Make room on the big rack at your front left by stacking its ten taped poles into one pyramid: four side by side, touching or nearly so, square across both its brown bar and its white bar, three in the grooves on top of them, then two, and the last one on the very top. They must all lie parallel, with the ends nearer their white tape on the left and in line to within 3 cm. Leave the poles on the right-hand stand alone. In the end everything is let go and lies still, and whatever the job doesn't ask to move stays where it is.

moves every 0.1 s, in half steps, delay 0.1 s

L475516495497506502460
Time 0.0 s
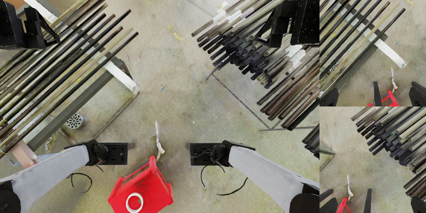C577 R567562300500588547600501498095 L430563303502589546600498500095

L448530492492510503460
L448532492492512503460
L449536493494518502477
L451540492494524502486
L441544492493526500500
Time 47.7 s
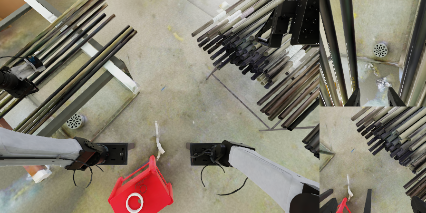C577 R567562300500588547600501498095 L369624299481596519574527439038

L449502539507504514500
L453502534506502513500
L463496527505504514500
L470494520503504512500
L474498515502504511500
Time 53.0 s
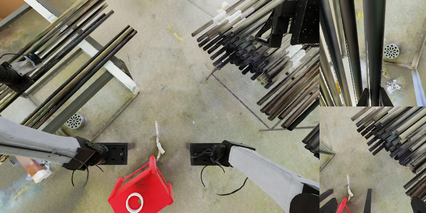C577 R567562300500588547600501498095 L359628307476595521572532438016

L575468432476498472490
L578478430478498474490
L578484430480498477490
L578490433483498478490
L571492437484498480490
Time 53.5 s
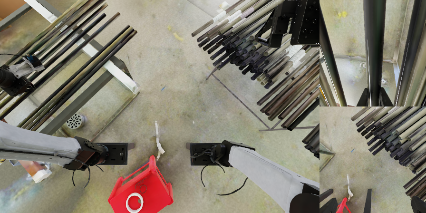C577 R567562300500588547600501498095 L370625297489599508575514435016

L562496446486498483490
L551500458488498486490
L544502465492498488490
L536500471493498490490
L527494479496498493490
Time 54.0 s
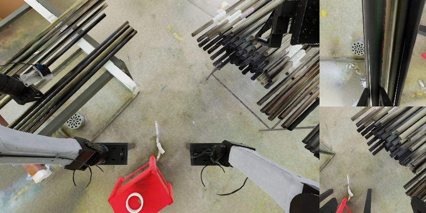C577 R567562300500588547600501498095 L379627289498600500575501434016

L520494487
L517498489
L516502492
L513502494
L509502496
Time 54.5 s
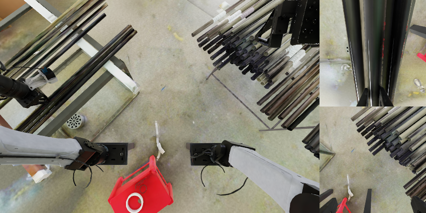C577 R567562300500588547600501498095 L382630286501600497575498434016

L506500498
L506496498
L504492499
L504490499
L506488498
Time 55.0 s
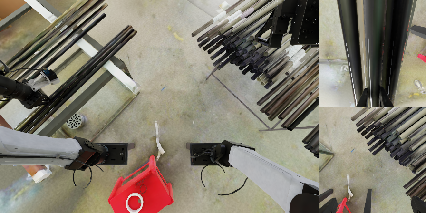C577 R567562300500588547600501498095 L382632286501600498575498434016

L506488498
L506488498
L506488498
L506488498
L506490498
L505492497
L507498496
L507500496
